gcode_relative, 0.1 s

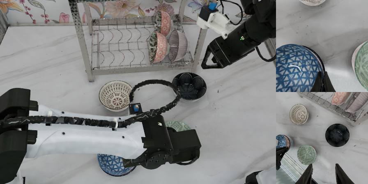R 295 -194 250, 22 38 -90, 59 -78 -19, 40. L 136 -4 81, 44 14 -89, 20 -98 -6, 6. Camera -123 -3 708, 58 -1 -81, -1 -100 0

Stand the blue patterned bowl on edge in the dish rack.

T2 G91 G1 X1.4 Y0.8 Z13.5 A0.0 B0.2 C0.0 S0.0
